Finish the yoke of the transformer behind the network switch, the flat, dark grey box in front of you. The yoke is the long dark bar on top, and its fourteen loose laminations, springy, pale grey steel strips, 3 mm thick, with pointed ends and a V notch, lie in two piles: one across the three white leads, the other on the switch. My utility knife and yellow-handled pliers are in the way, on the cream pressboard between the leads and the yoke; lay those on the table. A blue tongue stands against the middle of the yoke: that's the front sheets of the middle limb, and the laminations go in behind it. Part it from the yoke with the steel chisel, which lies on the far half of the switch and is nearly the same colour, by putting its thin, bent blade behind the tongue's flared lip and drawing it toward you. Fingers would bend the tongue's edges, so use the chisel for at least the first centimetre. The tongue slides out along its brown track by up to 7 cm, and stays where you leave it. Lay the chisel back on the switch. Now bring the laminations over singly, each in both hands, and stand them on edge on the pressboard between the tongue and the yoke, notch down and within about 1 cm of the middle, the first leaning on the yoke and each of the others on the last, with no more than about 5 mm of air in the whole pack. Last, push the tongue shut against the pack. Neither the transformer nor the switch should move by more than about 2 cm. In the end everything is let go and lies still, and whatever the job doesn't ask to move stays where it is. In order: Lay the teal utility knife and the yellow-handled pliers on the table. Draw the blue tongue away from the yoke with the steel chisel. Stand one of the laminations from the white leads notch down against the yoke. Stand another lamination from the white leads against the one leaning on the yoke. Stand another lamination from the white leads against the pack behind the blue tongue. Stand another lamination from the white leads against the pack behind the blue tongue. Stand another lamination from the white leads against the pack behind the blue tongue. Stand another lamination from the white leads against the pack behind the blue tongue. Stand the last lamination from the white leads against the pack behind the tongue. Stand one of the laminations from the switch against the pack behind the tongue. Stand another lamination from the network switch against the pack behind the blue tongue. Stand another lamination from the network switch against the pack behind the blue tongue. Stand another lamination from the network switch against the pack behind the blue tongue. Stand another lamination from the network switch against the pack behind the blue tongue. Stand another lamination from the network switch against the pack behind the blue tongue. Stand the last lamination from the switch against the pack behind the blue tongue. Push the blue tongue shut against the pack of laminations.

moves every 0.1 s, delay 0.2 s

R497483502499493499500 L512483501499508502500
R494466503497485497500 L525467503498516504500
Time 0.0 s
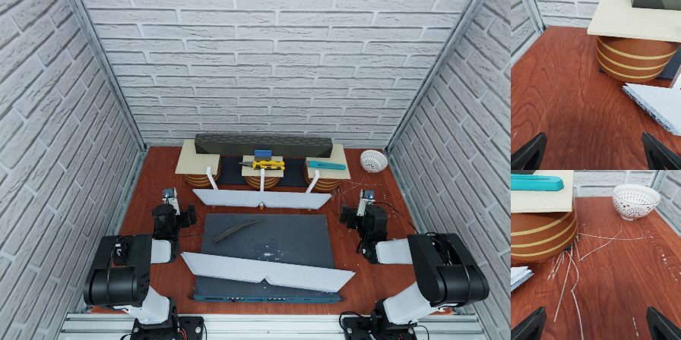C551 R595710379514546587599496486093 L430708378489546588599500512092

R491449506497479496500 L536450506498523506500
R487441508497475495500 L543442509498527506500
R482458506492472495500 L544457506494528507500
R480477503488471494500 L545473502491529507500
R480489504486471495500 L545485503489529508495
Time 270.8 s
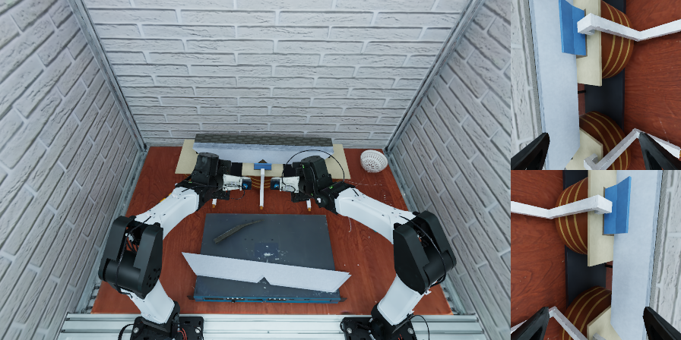C551 R534687392473566570500427568088 L478686393531566569495573432087

R497498444481500502500 L499499445480499498500
R498499444481500502500 L499500444480499498500
R499501443480501501500 L499501442479499498500
R499500443480501501500 L500501441479499498500
R500501443481501502500 L501502441479499498500
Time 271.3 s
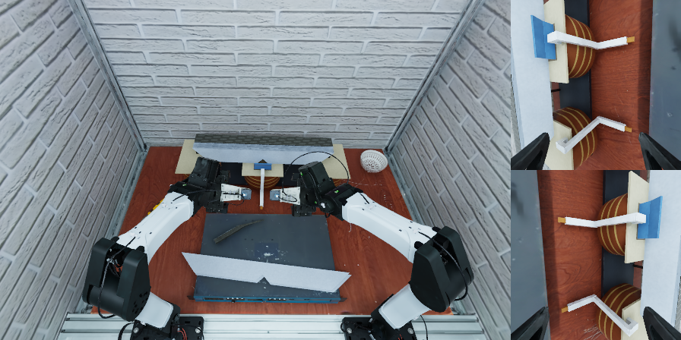C551 R533687371471580553501445584088 L478685374530579553495557418087

R500500443481501502500 L501504441479500498500
R501500443481501503500 L501505441479500498500
R502502456486501502500 L500503455484499497500
R504507456485501501494 L501507455484499498494
R504511453485501501494 L502510454484500498494
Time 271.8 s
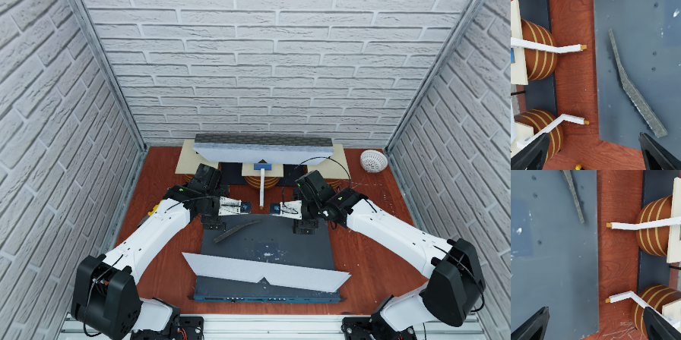C551 R532687356470587538503461592088 L478686358530588537494540409087

R504513447483501502495 L504513449482501498500
R503508457487501502500 L503509459486500497500
R504510459487502502487 L505510461486500497487
R504514459487502503488 L506514461486501497487
R505520452485502503493 L508518456485502497493
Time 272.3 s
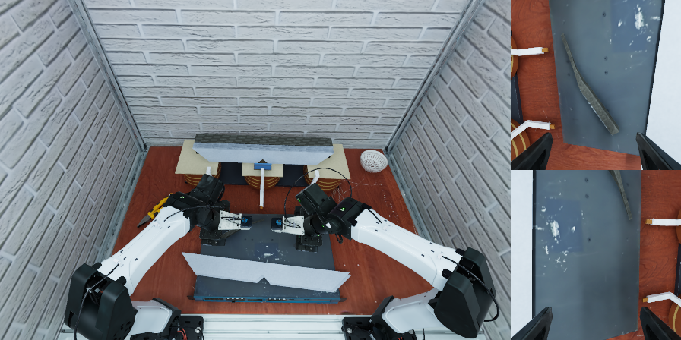C551 R533691342469592525505476597076 L479691345530593523494526404076

R504513462489502503500 L506513464488501497500
R503512464489502503500 L507513466489500497500
R502512465490502504500 L507512468489500497500
R503516463490502504500 L508515467489501497500
R502513467491502504500 L507513471490500497500
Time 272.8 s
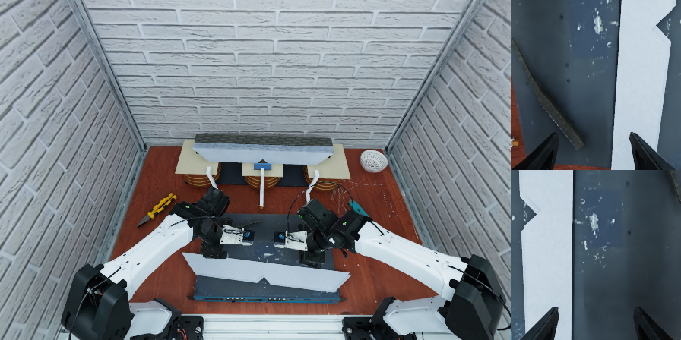C551 R535700327469594511508491599070 L481700332531595507490511401069

R500506478494502504500 L506506479493500496500
R498506485496501503500 L505506485495499496500
R498508489497500503500 L505506489497499496500
R499510489497500502500 L505508490497499497500
R499509491498500502500 L505507491497500497500
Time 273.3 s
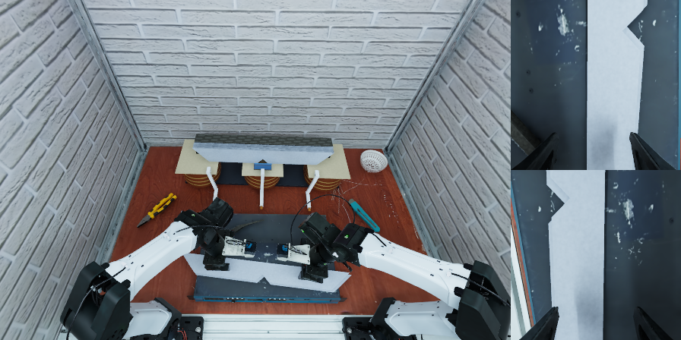C551 R536704321467594506511497599070 L482705327531595501489505401069

R498507492 L505505492497500497500
R498507492 L504506492497500497500
R499507492498499502500 L503508491496500497500
R499507492 L503509490496499498500
R499504493 L503506491496499498500
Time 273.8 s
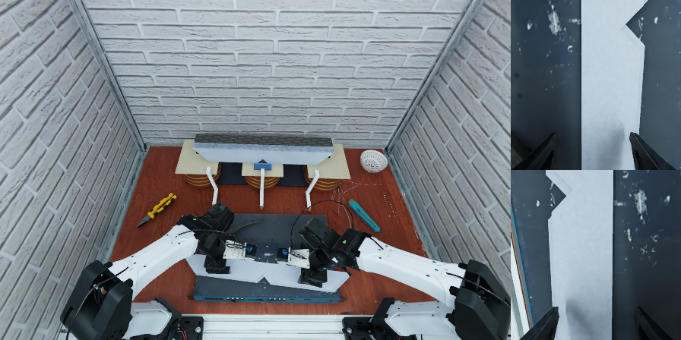C551 R536709320466594505512499599070 L482708326532595501489505401069

R499502494 L503502492496499498500
R499501494 L503500494497500498500
R500501494 L502500493496500498500
R500501494 L502500493496500499500
R500500496 L502500492496500499500
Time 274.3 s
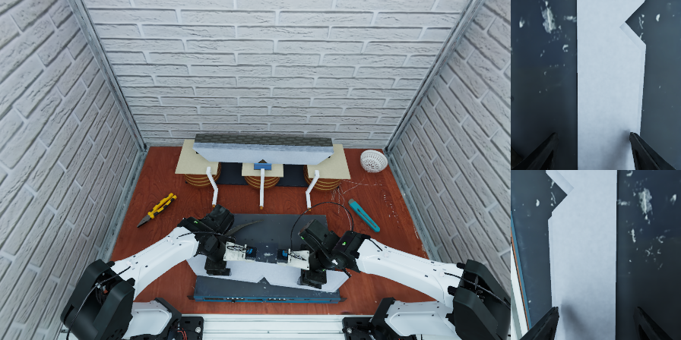C551 R536710319466594504512500599070 L483710326533594501489505401069

R500499498 L501500493497500499500
R501499499 L500500494
R501499499 L499500495
L499500497
hold
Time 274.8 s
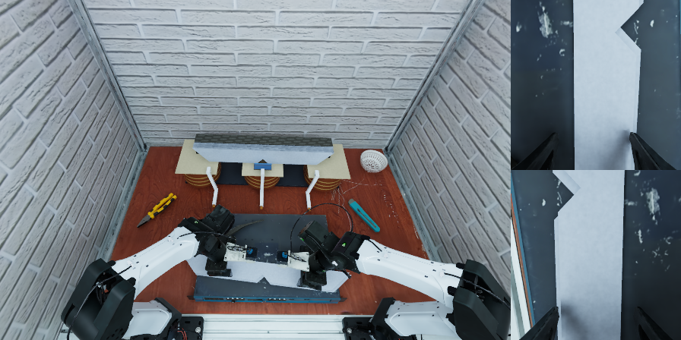C551 R536709318465594504511500599070 L484710324534594499489502401069

hold
hold
hold
hold
R501503500500500499500 L499501500499499501500
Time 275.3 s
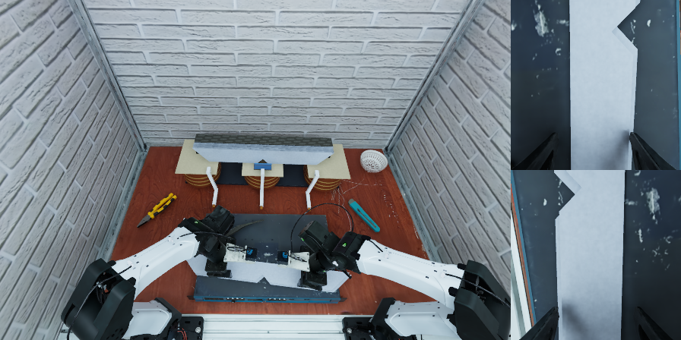C551 R536710318465594503511501599070 L483710324534594498489502401069

R502505501499500498500 L499505499498499502500
R502508500498500497500 L498508499497499503500
R502510500498500496500 L498510498496500503500
R502510500498500496500 L497511499496500503500
R501508501498500497500 L498508499497500503500
R501505501 L499505500
R501504501 L499504501
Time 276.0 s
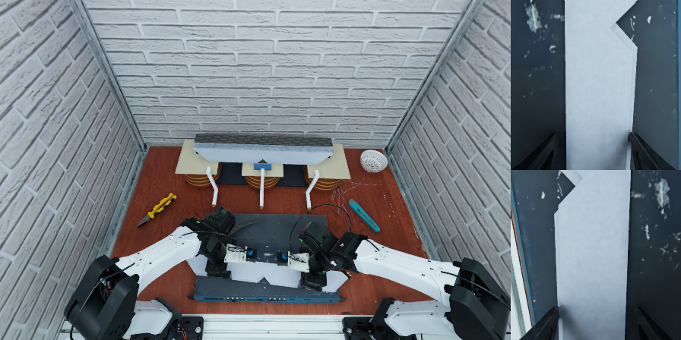C551 R536711317467595501511502599070 L483712323532595495490499401069

R501504502 L499504501
R501504502 L499503501
R500503502 L499503501
R500501502 L499501502
R500500502 L500500502
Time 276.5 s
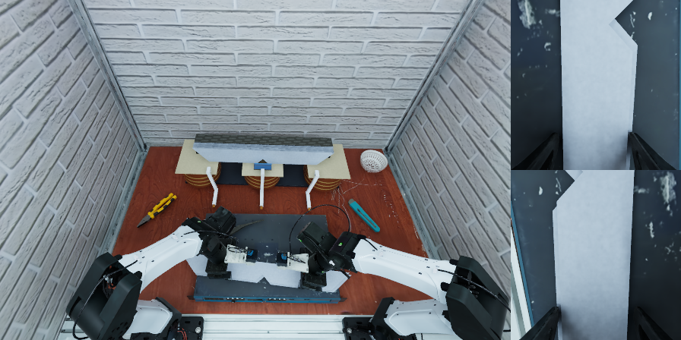C551 R537712317469595500511503599070 L483712323531595494490497401069

R500500502 L500500502
L500500502
L500500502
L500500502
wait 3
R499500501501500500472 L499499501
R499500501501500500472 L499499501
R500500502502500500484 L499499501
R500500503502500500484 L500499502
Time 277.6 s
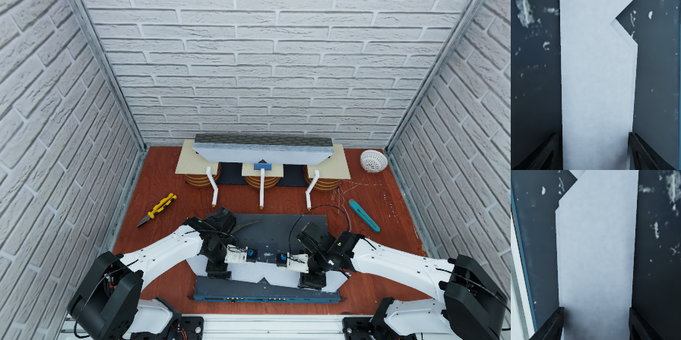C551 R536712317468595499511505599059 L483713323531595494490497401069

R500500503502500500484 L500499502
R500500503 L500499502
R500500503
R500500503
R500500502
R500500502
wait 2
L501499500500500499473
L501499500500500499473
L501499501501500499484
L502499501501500498484
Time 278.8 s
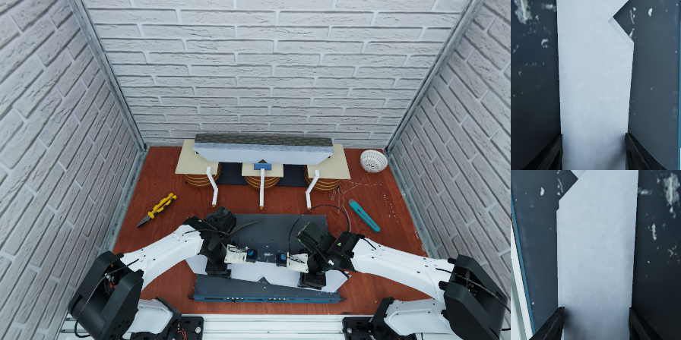C551 R536712317468595500510503599059 L482713323530595493490496401059

L502499501501500498484
R501487497 L502486497
R500475494 L501474494
R499465486 L500464487
R497458477 L497462477
R498469476495501501490 L497475476496499500490
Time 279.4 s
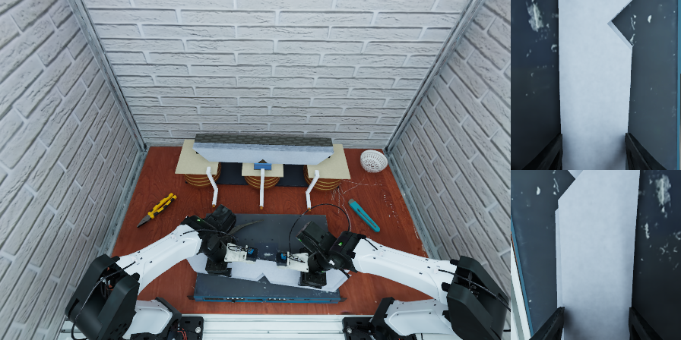C551 R536707318470595505510498599059 L483706323531595498489502401059

R499482481494501501490 L498487480494499500490
R500491487494501500490 L499496487494499500490
R500493489494501501490 L500498490495500500490
R500493489494500501490 L501498491495500500490
R500493489494500501490 L501498491495499500490
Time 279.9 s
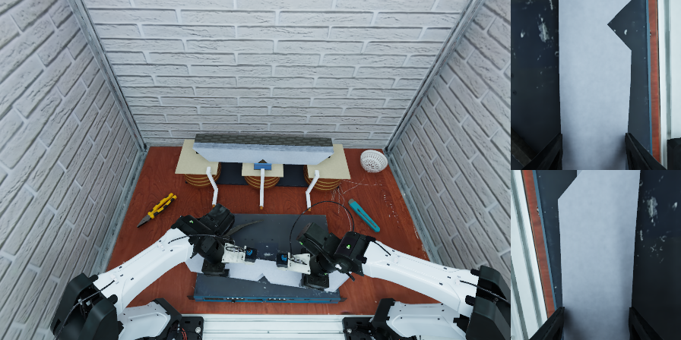C551 R536703315469595505510498599059 L482701320531595499489502401059

R500494491495501501490 L500499492495500500490
R500496493496501501490 L501500494496500499490
R500497495497501501490 L501500496
R500498498
hold
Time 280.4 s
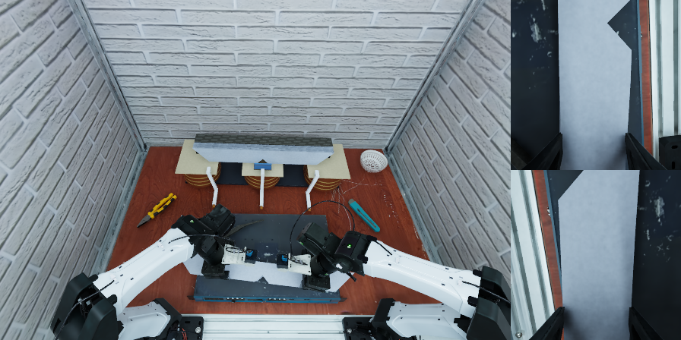C551 R536701312469595501510502599059 L482701318531595494489498401059

hold
hold
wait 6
R499490518508499499490 L499490515509499500490
R499480534516498499490 L498480529516497499490
R499471549523496498490 L498470542524496499490
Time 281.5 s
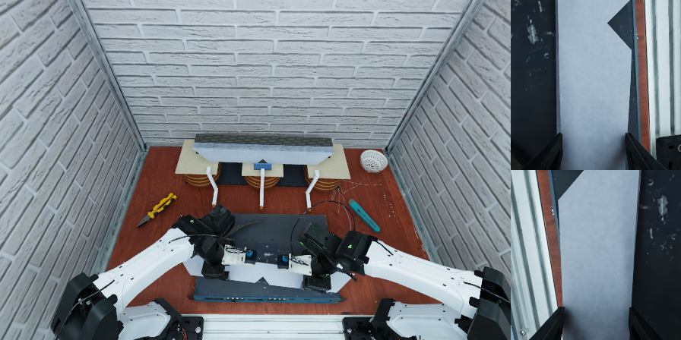C551 R536701312469595501510502599059 L483701318531595494489497401059

R499468558528495498490 L498464549528496498490
R499471559528495497490 L497467549528496498490
R498474557527496497490 L497470547527496499490
R498481547523496497490 L496477539523497500490
R497481548523497498490 L497477542524497500490
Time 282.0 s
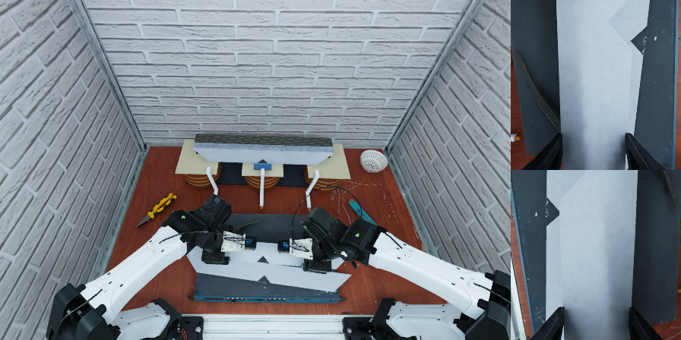C551 R536689330470592526506474596059 L482690333533592522494526403059

R497479551525497498490 L497476545526498500490
R497482544522497498490 L497478539523498500490
R497481547524498498490 L497477543525498500490
R498480550526498498490 L497476547527498500490
R497483542522498499490 L497480539523498500490
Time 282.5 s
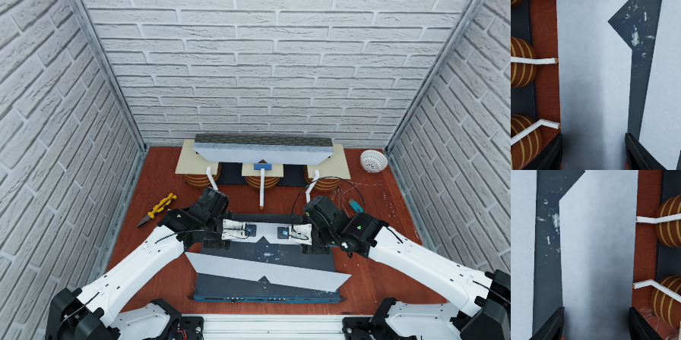C551 R536684343471584545503454589059 L483684346534584542496546411059

R498484545524498498490 L497482542525499501490
R498486547526499498490 L497484545527499501490
R497490539521499498490 L497487538522499501490
R498487543523500498490 L498485542524499501490
R499483547526500498490 L498482547527498501490
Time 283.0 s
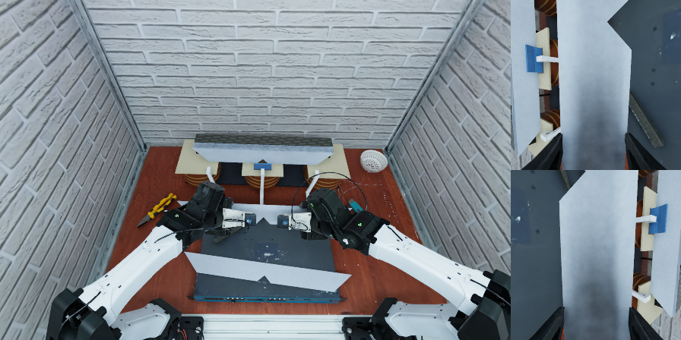C551 R536680355470573562502436576059 L483680357535572560497564423059

R499487539522499499490 L499485538523499501490
R498484542524499499490 L498483541525498501490
R498480546527499499490 L498478545528498501490
R498482539523499499490 L497481538524498501490
R498482541523499499490 L498481541524499501490
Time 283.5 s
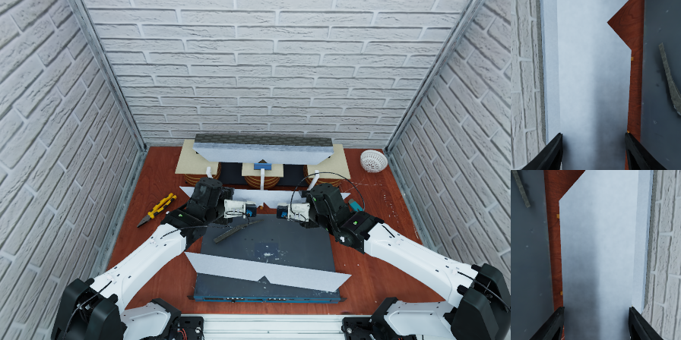C551 R537677368471558576501420561059 L483677370535557574498579439059

R498478544525499499490 L498477544526499501490
R498479543524499499490 L498479543525499501490
R499482545522499499490 L499481545523499501490
R499481547521499499490 L498480546521499501490
R499480551521499500490 L498479550521499501490
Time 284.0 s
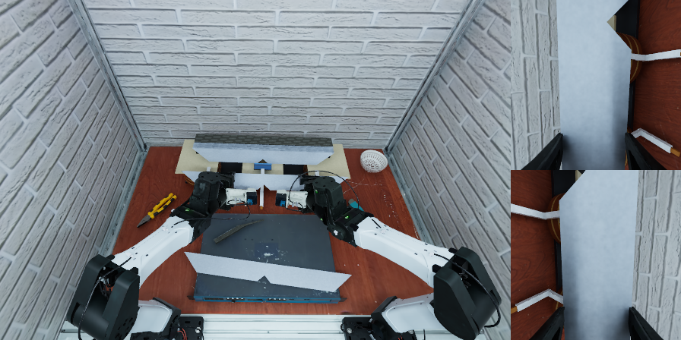C551 R537675382472541587500410543059 L483674384534541585499590457059

R498477540518499500490 L498477540519499501490
R497475540516498500490 L498475540517499501490
R498475542514498500490 L498475542515499501490
R499479550512499500490 L498479550513499501490
R498484538510499500490 L498484538511499501490
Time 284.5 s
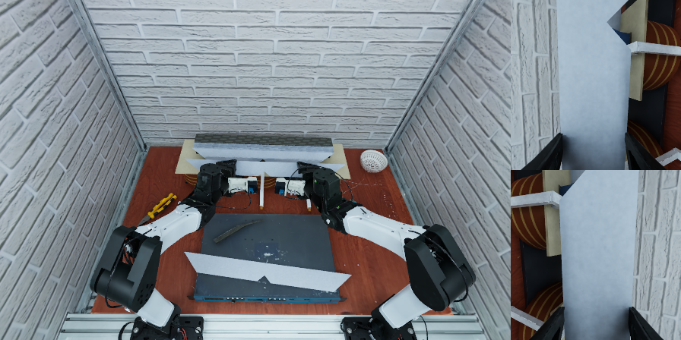C551 R538674398472532591500406533059 L484674399534531589499594467059

R498491536508499500490 L498491536509499501490
R498495538507498500490 L498495537508500501490
R498497545507499500490 L498497545508500501490
R498511536507498501490 L498510536507500502490
R497519523506498501490 L498518523507500502490
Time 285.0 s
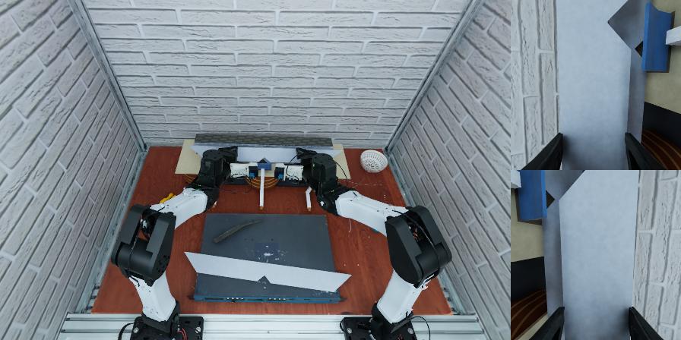C551 R538675413473529592500405530059 L484675415534528590500595470059

R498519514506498501490 L498519513507500502490
R497516509507499500490 L497516509507500501490
R497514506507499500490 L497514506507500501490
R498513505506499500490 L497513504507500501490
R499512504505499500490 L498512504506500501490
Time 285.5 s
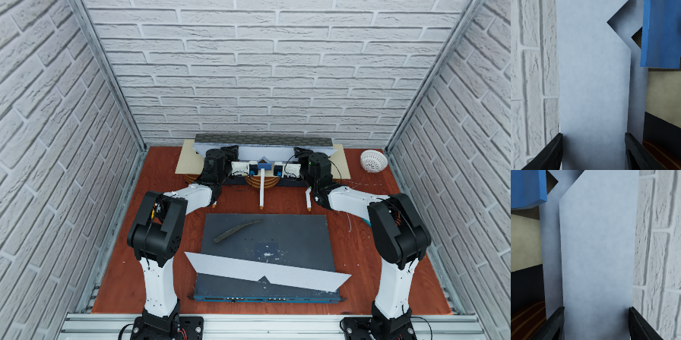C551 R538684419473528592500404529059 L484684421534528590500596471059

R499510504505499500490 L498510503506500501490
R499506502505499500490 L499507502506500501490
R499507503505499501490 L498506503505500502490
R499508504504499501490 L498507504505500502490
R498509505504499501490 L498508505505500502490
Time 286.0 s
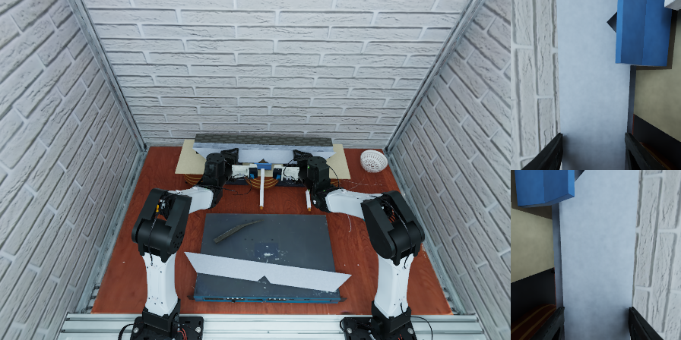C551 R538688420473527592500404528059 L484688422534526590500596472059

R498509505504499500490 L498509505504500501490
R498506504504499500490 L498506504504500501490
R498502503504498501490 L498502503504500501490
R499499502504498500490 L498499503505500501490
R498499502504498500490 L498499502504500501490
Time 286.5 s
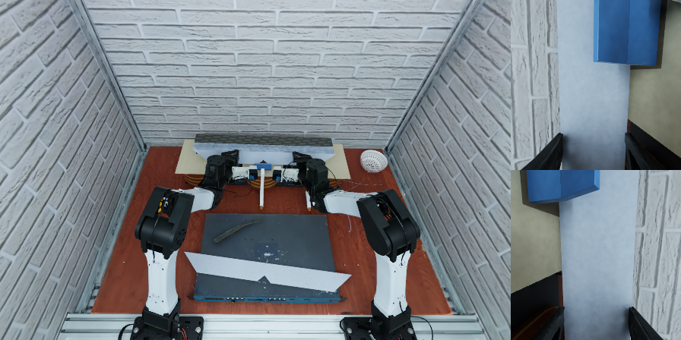C551 R538691421473527592500404528059 L484690422534527590500596472059

R498499502504499500490 L498499502504500501490
R498499502504499500490 L498499502504500501490
R498499502503499500490 L498500502504500501490
R499500501 L499500501503500501490
hold
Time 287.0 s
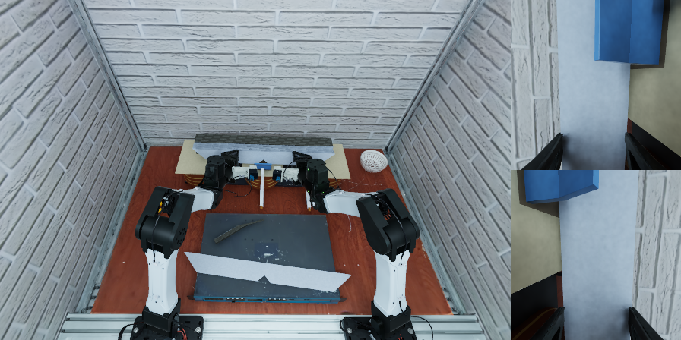C551 R538691421472525593500403526059 L484690423534524591500597474059

hold
hold
hold
R500502499 L500502499
R500502499 L500502499
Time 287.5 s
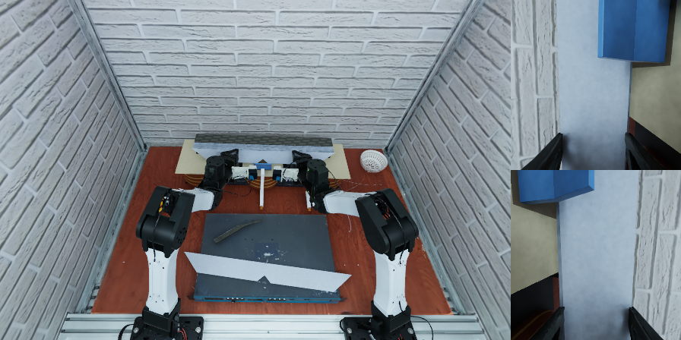C551 R537690422472523593500403524059 L484690423534523591500597476059

R500502499499500500531 L500502500500500502530
R500502499499500500530 L500502500500500502530
R501502499499500500522 L500502500499499500522
R502502500
R502502500 L499500500498499497500
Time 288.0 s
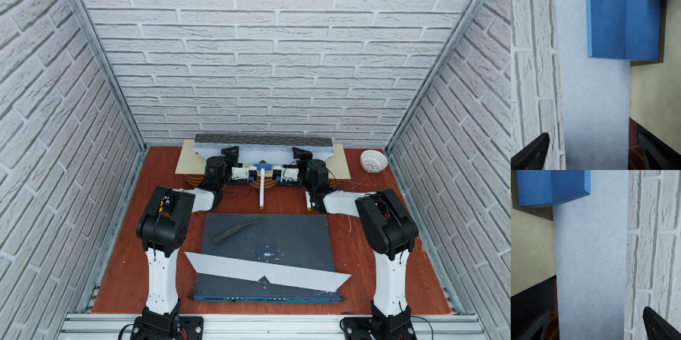C551 R537690422471523593502403525087 L484690423534523591495597477087

R502503500 L498500500498499497500
R501497486497501498500 L498495486496499497500
R500493472494501498500 L499490472493499498500
R501487465487501499500 L498484466486499499500
R499474467483500501500 L499468468483499499500
